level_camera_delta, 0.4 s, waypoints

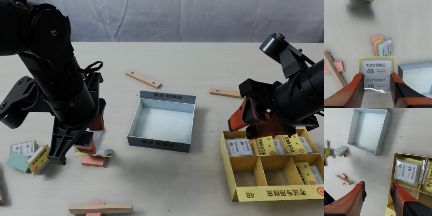R 135 355 312, -59 79 14, 81 58 10, 40. L -125 381 310, 11 99 11, 21 -13 97, 35. Camera 476, -1 71 71, 100 1 0

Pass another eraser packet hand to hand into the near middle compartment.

R431495492504503514501 L555467495506492474465
